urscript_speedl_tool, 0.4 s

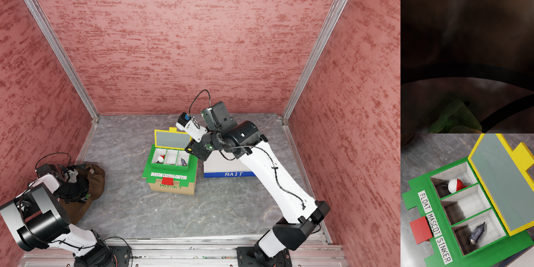R -28 552 395, -60 72 35, 50 0 86, 28. L -495 861 366, 17 92 34, 81 -33 48, 19. Camera 892, 1 77 63, 100 -1 0

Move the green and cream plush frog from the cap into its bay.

speedl(in_tool([0.000, 0.001, 0.000, 0.00, 0.00, 0.00]), a=5) # right
rq_move(179) # right
speedl(in_tool([0.009, 0.028, -0.138, 0.00, 0.00, 0.00]), a=5) # left
rq_move(216) # left
